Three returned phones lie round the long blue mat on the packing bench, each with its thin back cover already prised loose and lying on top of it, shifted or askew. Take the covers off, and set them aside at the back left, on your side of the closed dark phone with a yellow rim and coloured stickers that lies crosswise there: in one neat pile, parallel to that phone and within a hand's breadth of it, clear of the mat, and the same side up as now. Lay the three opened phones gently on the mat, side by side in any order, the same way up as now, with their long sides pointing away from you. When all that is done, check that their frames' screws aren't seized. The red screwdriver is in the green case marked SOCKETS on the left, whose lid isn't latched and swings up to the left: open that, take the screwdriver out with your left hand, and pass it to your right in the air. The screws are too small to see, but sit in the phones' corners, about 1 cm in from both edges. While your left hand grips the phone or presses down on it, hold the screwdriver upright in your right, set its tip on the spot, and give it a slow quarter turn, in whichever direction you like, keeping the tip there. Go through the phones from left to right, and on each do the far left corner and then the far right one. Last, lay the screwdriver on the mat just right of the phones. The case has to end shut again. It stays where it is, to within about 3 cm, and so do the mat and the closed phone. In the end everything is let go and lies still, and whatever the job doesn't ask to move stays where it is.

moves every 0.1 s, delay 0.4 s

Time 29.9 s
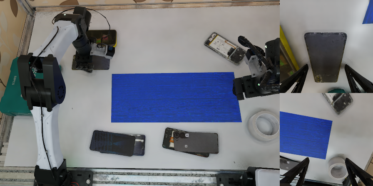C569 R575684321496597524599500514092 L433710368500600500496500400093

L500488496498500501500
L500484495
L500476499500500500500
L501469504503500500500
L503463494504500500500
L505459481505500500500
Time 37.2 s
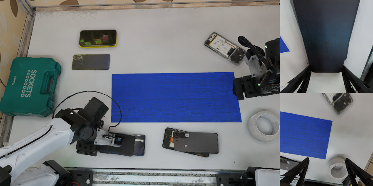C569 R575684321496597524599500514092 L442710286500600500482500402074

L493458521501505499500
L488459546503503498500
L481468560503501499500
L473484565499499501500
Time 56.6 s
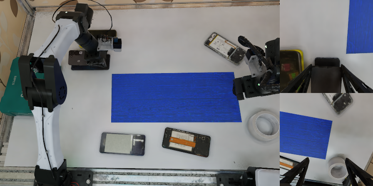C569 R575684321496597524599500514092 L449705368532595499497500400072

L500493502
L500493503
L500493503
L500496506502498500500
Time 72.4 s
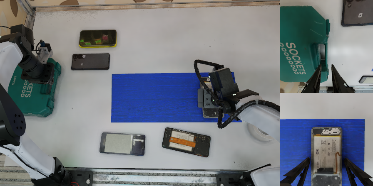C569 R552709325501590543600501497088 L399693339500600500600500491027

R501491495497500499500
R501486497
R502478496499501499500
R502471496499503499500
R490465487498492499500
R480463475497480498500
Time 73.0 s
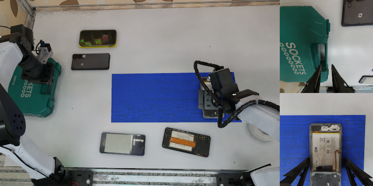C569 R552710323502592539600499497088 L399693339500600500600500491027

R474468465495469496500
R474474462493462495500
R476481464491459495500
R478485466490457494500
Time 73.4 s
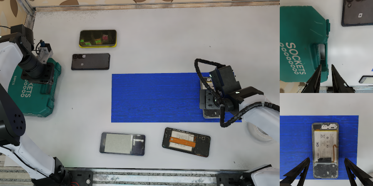C569 R551703321502593538600498499088 L399693339500600500600500491027

R478488467490456495505
R478489467491456495505
R478491467491456496500
R477492466491456496500
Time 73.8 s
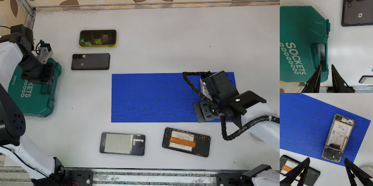C569 R544697310495595531594494533088 L399693339500600500600500491027

R476495467492457496500
R475498467492459496500
R475504468492464497500
R475507470493468498500
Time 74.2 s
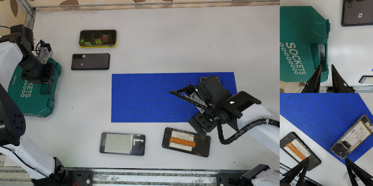C569 R538696301492598519573493568092 L399693339500600500600500491027

R477509473494477500500
R478512474496485501500
R487513479496492500500
R495514483496496500500
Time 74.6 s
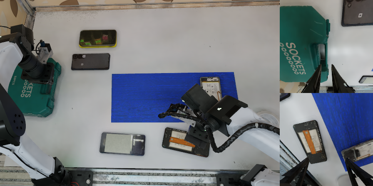C569 R530697292492599509541495591092 L399693339500600500600500491027

R499508491496499500500
R498504494497500501500
R497501496497500501500
R497500496497500501500
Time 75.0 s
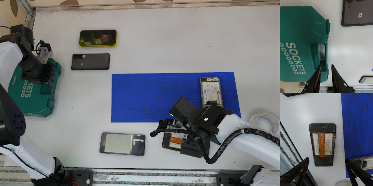C569 R525700285492600505524497597092 L399693339500600500600500491027

R498500496497500501500
R498500496497500501500
R498500496
R498500497
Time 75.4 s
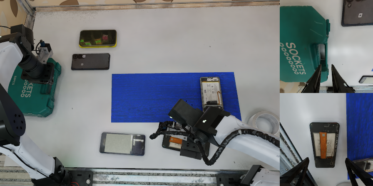C569 R525702285493600504524498597092 L399693339500600500600500491027

R498499499
hold
hold
R499498501
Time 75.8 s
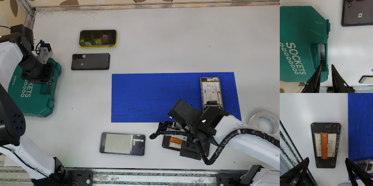C569 R524702284492600503524499597092 L399693339500600500600500491027

R499498501
hold
hold
hold
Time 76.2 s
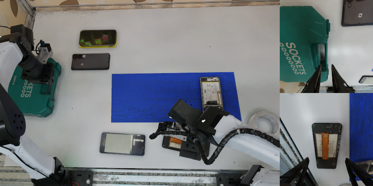C569 R524702284492600502524500597092 L399693339500600500600500491027

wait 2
R497504502501500502500
R492507504503501503500
R493514503502501503500
R497521500501501501500
R501523497
R502520497
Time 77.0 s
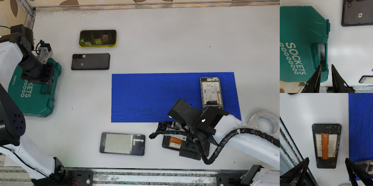C569 R524702284492600502524500597092 L399693339500600500600500491027

R501515498500499500500
R502513498
R502510497
R503508497
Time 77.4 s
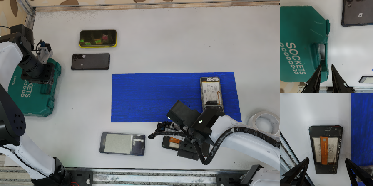C569 R523707284491600502525500597092 L399693339500600500600500491027

R502506498
R502506497
R502506497
R503506497
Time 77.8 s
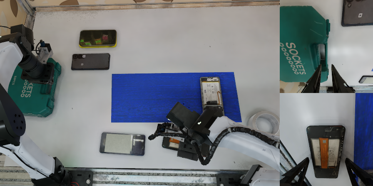C569 R523709284491600502525500597092 L399693339500600500600500491027

R502505497
R501503498
hold
hold
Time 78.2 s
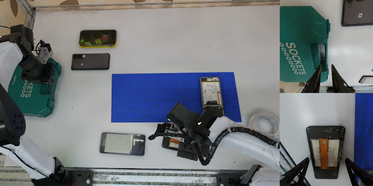C569 R523709284491600502525500597092 L399693339500600500600500491027

hold
hold
R501500500500500499493
R501500500500500499493
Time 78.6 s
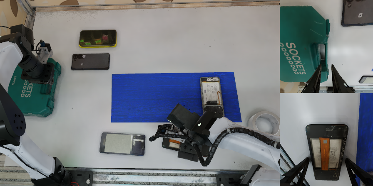C569 R523710283491600502525500597092 L399693339500600500600500491027

R501500500500500499486
R500499500500500500486
R500499500500500500486
R500499501500500500486
R500499501500500500486
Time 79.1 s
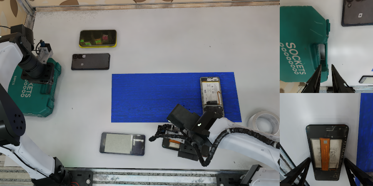C569 R523711283491600502525500597084 L399693339500600500600500491027

R500499501500500500493
R500499501500500500493
R500499501500500500493
hold
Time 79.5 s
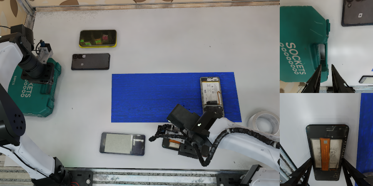C569 R523711283491600502525500597073 L399693339500600500600500491027

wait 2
R502497498499500499490
R504494496498500498490
R508487493497500496490
R511481491496500495490
R505467507499510498490
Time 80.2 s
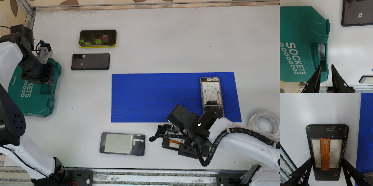C569 R523711283491600502524500597073 L399693339500600500600500491027

R497455525503520502490
R494456538505531504490
R497465542505539503490
R504478537503543501490
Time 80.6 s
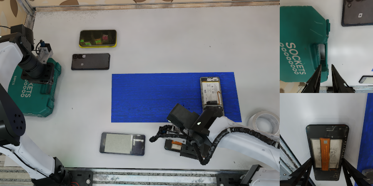C569 R526708281496600498524503597073 L399693339500600500600500491027

R506487533500545499490
R505492533500547499490
R503493535501547500490
R502495537503548500490
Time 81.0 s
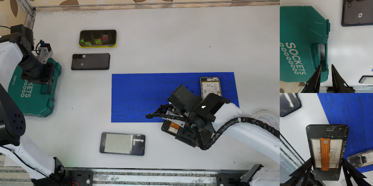C569 R523696293491600504549501587073 L399693339500600500600500491027

R503497538503548500490
R503501540503547500490
R503503542503545500490
R502508545504538501490
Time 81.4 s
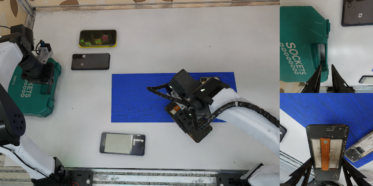C569 R525695302494600505581502559073 L399693339500600500600500491027

R500511548506531502490
R500517541506521501490
R500521535506514501490
R501517523505508500490
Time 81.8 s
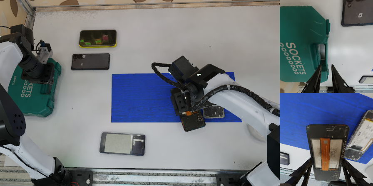C569 R526697313497600505598501521073 L399693339500600500600500491027

R502512515504505499490
R501504511504504499490
R502501509504503499490
R502500508504503499490
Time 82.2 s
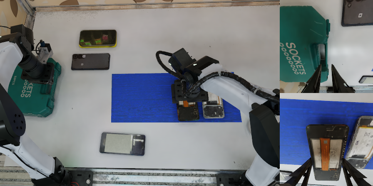C569 R526704322499600505600501501073 L399693339500600500600500491027

R502500508504503499490
R502500507504503499490
R503500507503503499490
R503500506503503499490
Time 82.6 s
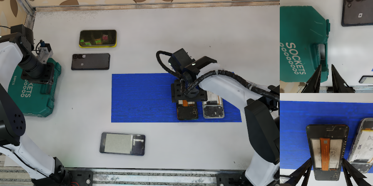C569 R526706323499600505600501500073 L399693339500600500600500491027

R503500504502502499490
R502500502
hold
hold
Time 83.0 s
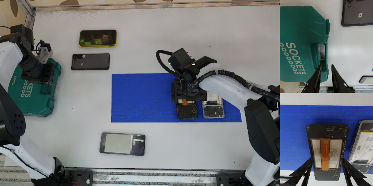C569 R526706324499600507600501499073 L399693339500600500600500491027

hold
hold
R500503500
R500505501501500501490
